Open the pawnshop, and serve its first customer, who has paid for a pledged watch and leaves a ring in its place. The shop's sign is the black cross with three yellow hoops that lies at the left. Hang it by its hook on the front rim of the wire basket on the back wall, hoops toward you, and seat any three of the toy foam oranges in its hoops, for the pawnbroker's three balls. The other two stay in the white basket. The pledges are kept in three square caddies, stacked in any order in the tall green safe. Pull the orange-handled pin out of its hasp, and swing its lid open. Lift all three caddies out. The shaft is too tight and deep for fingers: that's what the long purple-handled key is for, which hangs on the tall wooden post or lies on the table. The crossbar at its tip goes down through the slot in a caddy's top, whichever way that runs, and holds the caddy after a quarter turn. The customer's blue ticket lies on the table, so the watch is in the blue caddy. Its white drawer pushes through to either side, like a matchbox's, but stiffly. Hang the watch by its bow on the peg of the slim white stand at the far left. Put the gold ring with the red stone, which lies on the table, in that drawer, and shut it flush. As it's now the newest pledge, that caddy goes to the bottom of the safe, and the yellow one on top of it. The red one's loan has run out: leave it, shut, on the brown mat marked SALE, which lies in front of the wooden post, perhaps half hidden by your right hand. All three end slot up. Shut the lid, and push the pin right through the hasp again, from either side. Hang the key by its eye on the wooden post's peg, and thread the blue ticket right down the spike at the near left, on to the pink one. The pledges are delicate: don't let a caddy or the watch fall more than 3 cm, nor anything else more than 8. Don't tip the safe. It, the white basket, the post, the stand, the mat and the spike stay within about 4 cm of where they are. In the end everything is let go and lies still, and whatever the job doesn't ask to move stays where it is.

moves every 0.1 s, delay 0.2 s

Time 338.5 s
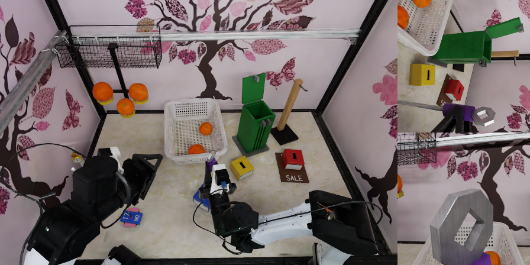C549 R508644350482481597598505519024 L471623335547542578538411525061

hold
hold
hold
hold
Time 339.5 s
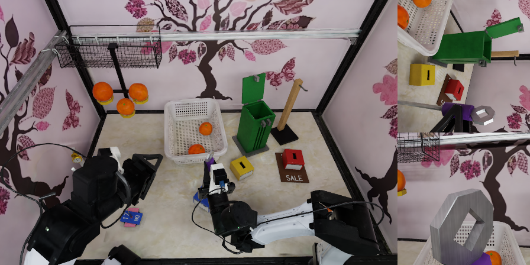C549 R506641350480483597598501520024 L471623335547542578538411525061

R521433534499510496490
R530447543498513494490
R533455545498513493490
R534457545498513494490
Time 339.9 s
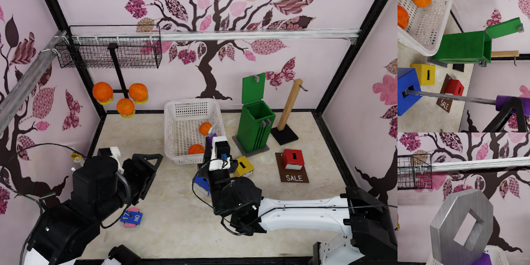C549 R510618359490482598599504511024 L471623335547542578538411525061

R536454544498513496490
R538449544499513498490
R539448543499512499490
R538453544498512498490
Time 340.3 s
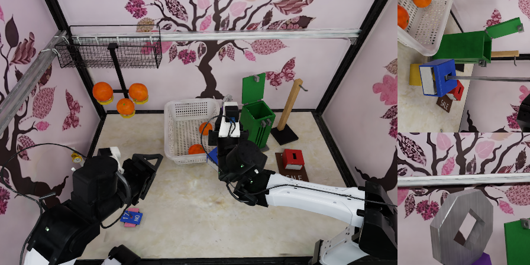C549 R521605375505483598600501496024 L471623335547542578538411525061

R534460546497512496490
R527475545496511495490
R523486541496509495490
R522492537496508496490
